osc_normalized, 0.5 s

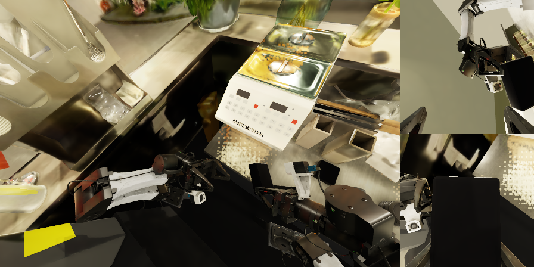R 131 -111 270, 28 73 -62, 35 -68 -65, 70. L 106 31 320, -21 -93 32, 53 -38 -76, 94. Camera 62 4 734, 39 28 -88, 31 -94 -16

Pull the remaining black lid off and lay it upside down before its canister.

[0.224, -0.195, -0.277, -0.240, -0.007, -0.270, 0.39, 0.003, -0.001, -0.005, 0.000, 0.002, 0.001, -1.00]
